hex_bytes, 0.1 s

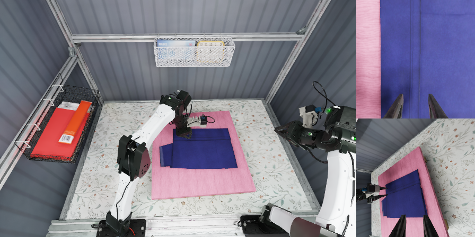R 385 546 381, -34 66 67, 80 58 -16, 23. L 55 719 486, 40 92 2, 3 1 -100, 34. Camera 882, 0 78 63, 100 0 0

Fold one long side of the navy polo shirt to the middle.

800800800800800800C0C7FA802804800800800A2A
